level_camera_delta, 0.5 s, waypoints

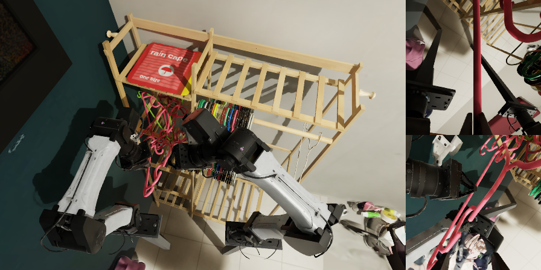R -63 579 260, -62 77 16, 78 57 27, 44. L -184 719 307, 26 97 0, 89 -24 39, 8. Camera 921, 1 86 51, 100 -1 0

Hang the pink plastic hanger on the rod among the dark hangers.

R486511507489515505501 L500497489498500500492
